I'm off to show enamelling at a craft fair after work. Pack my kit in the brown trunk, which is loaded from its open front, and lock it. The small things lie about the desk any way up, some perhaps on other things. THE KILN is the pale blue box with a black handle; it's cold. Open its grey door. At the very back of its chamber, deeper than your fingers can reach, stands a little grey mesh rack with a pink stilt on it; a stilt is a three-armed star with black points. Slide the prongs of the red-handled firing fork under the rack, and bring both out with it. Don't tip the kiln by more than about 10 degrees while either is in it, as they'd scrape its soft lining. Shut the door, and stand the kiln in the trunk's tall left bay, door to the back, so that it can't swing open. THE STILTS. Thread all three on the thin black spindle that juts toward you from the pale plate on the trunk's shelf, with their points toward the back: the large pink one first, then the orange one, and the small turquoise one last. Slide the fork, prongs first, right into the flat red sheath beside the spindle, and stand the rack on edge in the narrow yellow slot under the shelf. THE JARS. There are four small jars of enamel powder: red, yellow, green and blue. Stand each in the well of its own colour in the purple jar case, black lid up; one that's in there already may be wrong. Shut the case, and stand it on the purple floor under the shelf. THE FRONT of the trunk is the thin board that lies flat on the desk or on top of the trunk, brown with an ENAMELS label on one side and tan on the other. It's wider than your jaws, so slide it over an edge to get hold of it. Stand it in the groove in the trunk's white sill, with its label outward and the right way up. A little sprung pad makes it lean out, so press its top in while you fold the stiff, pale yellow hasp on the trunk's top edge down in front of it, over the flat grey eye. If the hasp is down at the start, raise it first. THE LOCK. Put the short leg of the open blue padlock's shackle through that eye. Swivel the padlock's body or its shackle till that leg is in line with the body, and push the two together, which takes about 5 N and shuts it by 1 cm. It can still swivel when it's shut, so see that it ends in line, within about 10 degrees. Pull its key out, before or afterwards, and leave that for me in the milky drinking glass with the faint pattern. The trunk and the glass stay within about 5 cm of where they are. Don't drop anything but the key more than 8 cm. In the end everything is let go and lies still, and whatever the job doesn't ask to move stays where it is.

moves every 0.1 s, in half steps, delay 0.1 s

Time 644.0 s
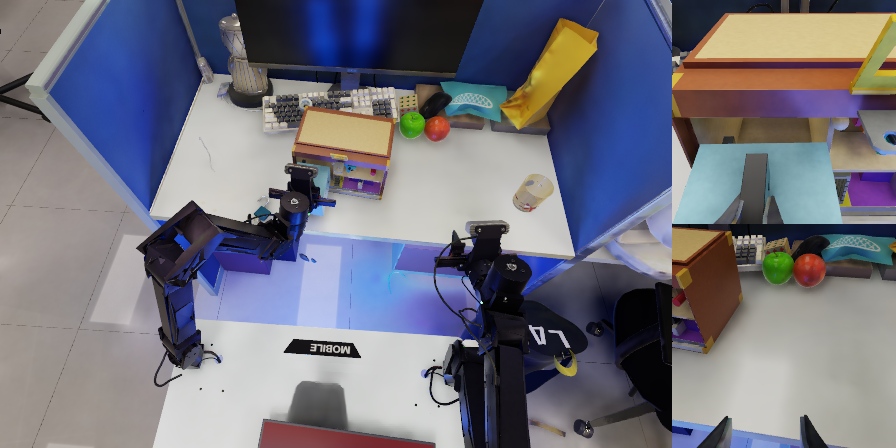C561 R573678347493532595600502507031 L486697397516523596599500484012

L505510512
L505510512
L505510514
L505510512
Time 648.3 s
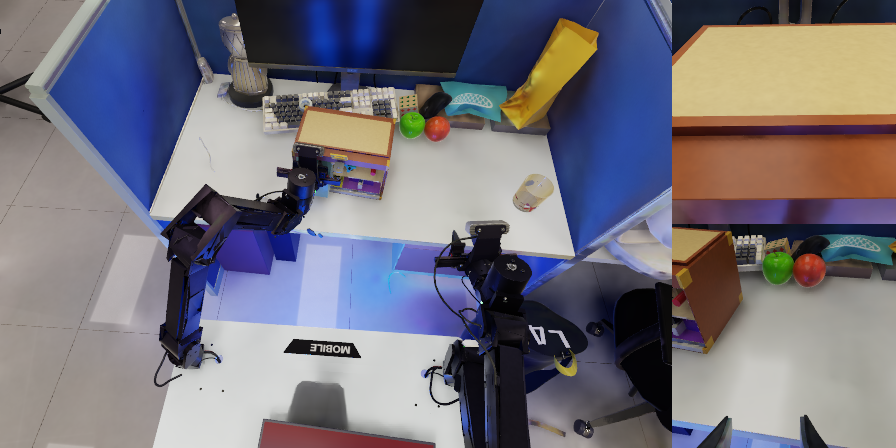C561 R573678347493532595600502507031 L489698413516523596599501483024

L500506498
L500506498
L500506498
L500506498
L500506498
L500506498
L500504498
L500504498
L500504500
L498504500
L498504500
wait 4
L495494476
L491490452
L488480421506500496500
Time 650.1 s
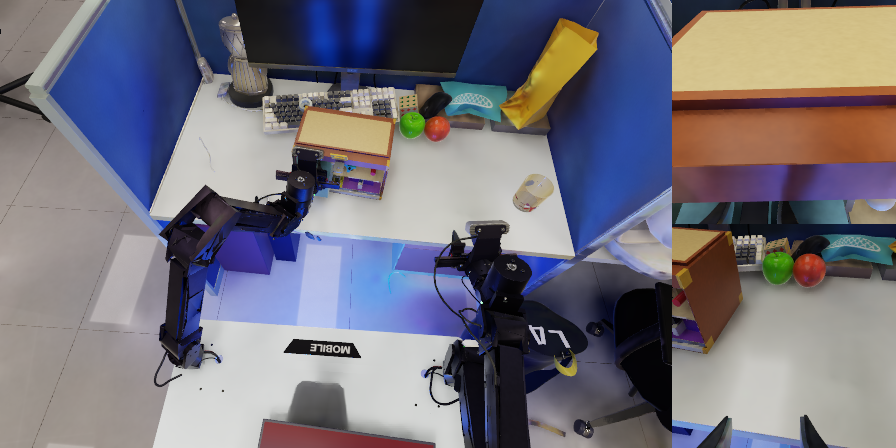C561 R573678347493532595600502507031 L488700409516526595598503482024

L483478401513500489500
L484520423515498489512
L489554455515496489512
L496552498512496493511
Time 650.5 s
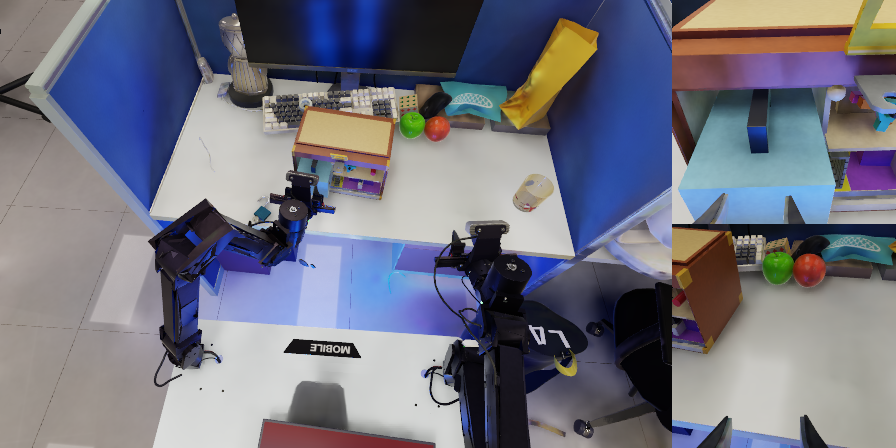C561 R573678347493532595600502507031 L485706393518520596598500482034

L504530528508498494506
L508500544508500494500
L508494544
L510492543
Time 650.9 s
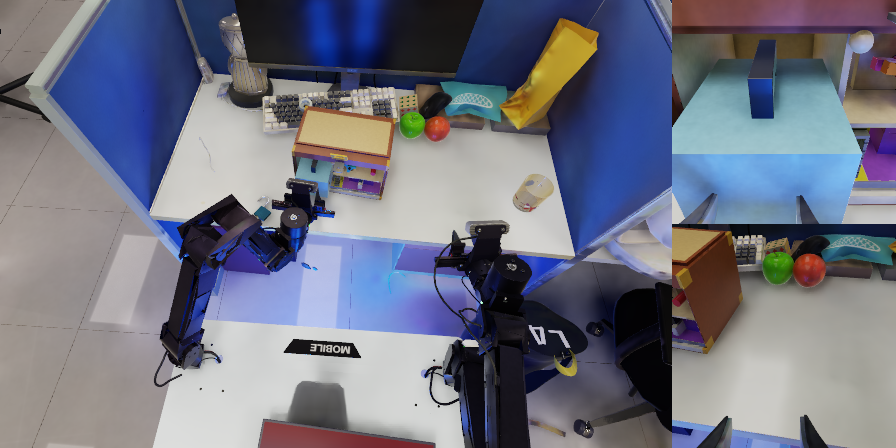C561 R573678347493532595600502507031 L486711399517517597599499483040

L510494543
L508498544
L508500544
L504502538
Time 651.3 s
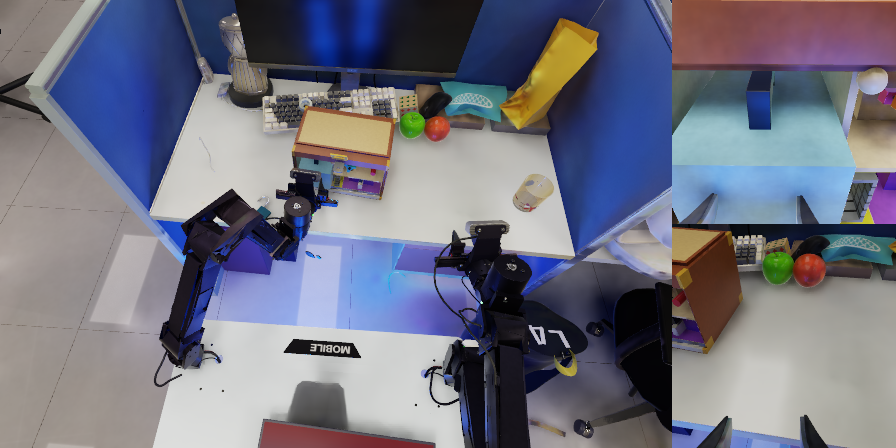C561 R573678347493532595600502507031 L488710407517516597598498483040

L504502530
L501504522
L501504516
L499504510
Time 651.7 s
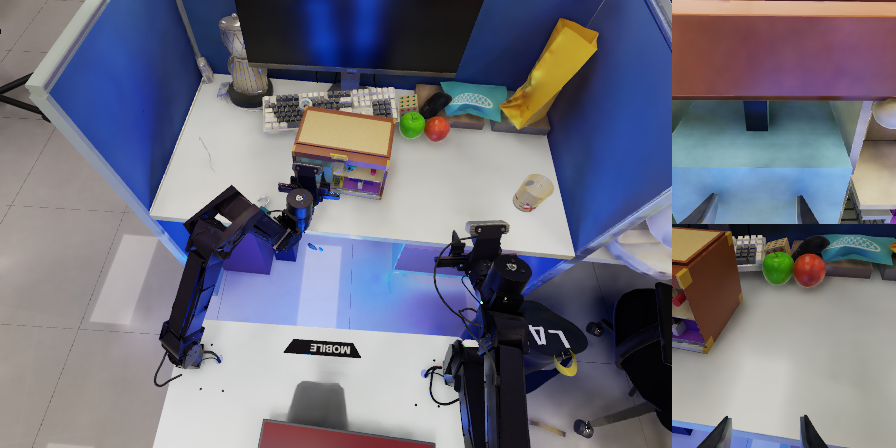C561 R573678347493532595600502507031 L489709411518515597598498482040

L496504506
L496504506
L496504506
L496504506
L496504504
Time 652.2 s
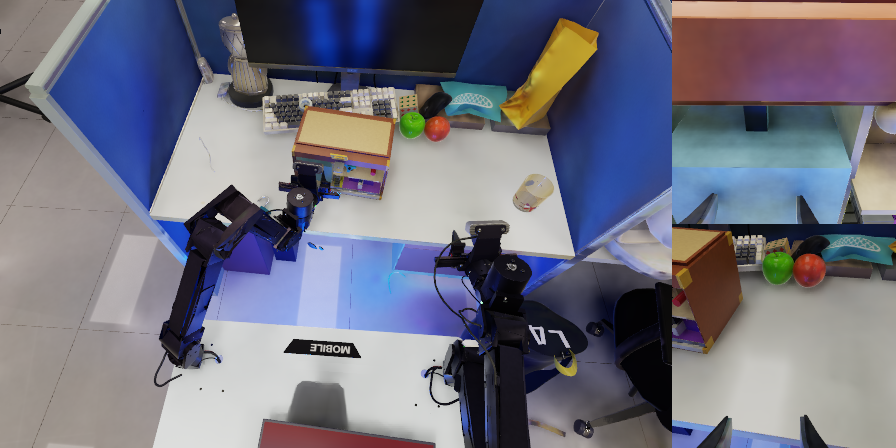C561 R573678347493532595600502507031 L489709412518516597598498482040

L496504502
L496504502
R489502527500488500500 L493504478
R477502551500474498500 L487504455
R459498590504464498494 L484492435499498486500
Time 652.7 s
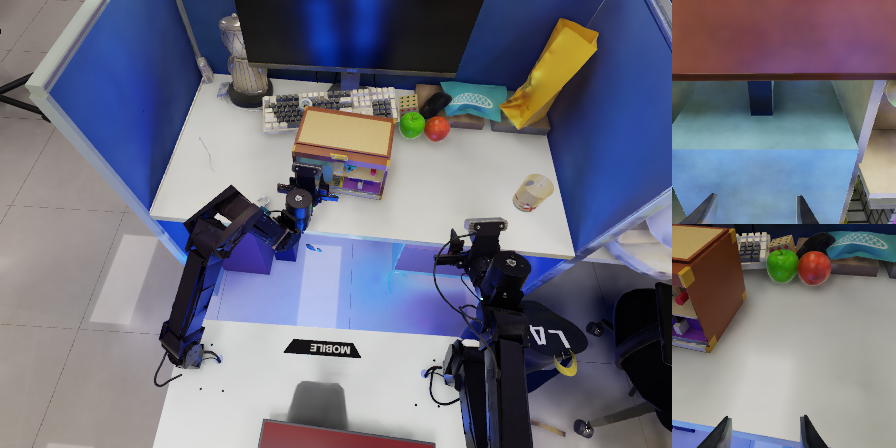C561 R571679351487534593599503513031 L487713408517520597598501482040

R448490615506462498494 L486472429504496468500
R443488627508462500490 L473464453501494442500
R443486627510464499493 L463458480498492424500
R443488625508464500491 L454452495497490412495
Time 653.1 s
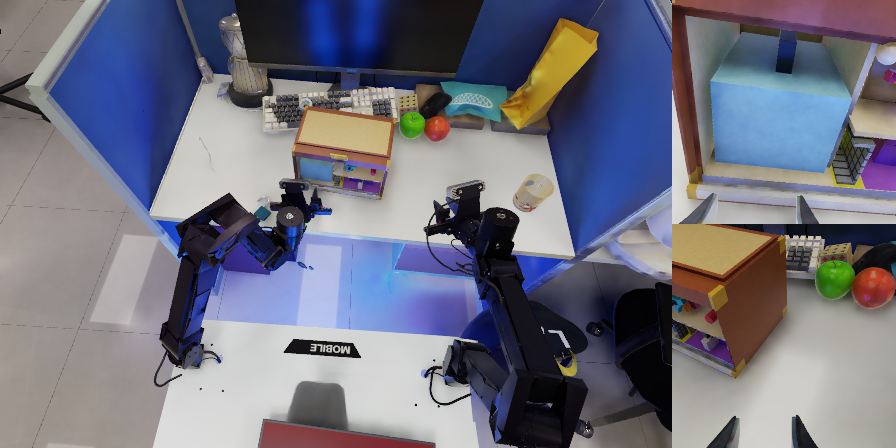C561 R561680375465534587593504536020 L482711398519517597595473486040

R443490623506464498493 L454452495497492410495
R443494621506464498491 L454452493497494410494
R442498619504464500494 L453452491497494412500
R442500617502460500494 L451454491497494412495
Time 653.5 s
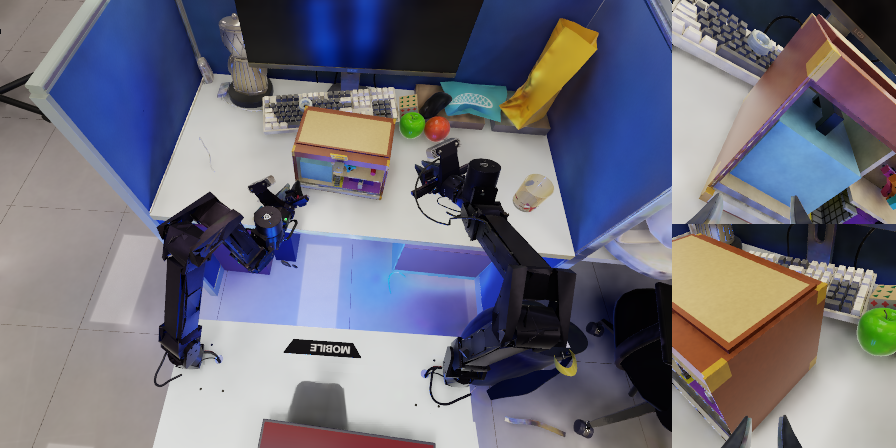C561 R551679401447532578583502555009 L471705398519511598569428494033

R442502615500458500500 L453454491497494412500
R455506585500462500500 L457456490497494412500
R467508552498468498500 L460460492497494412500
R481504519498480500500 L474468493498498428500
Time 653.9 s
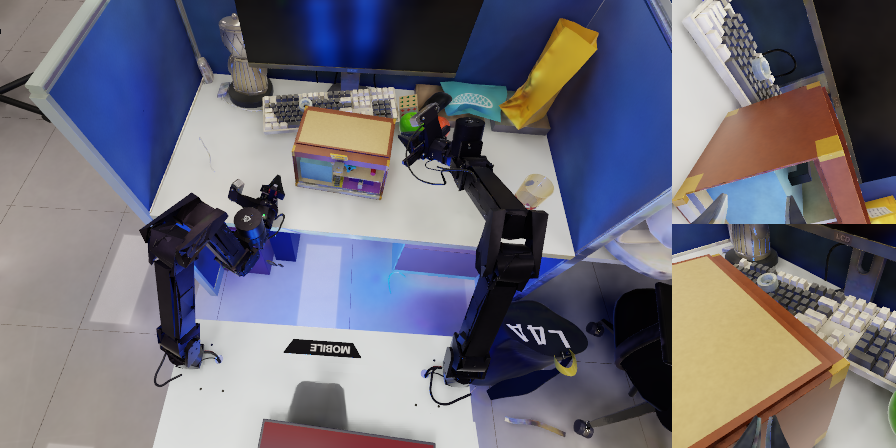C561 R543680420431531565568501573002 L462699396517505598522403501030

R490502501498490500500 L486476495499498444500
R496500494 L498482494502500468500
R496500494 L502484496503500486500
R498500494 L502488496504500494500
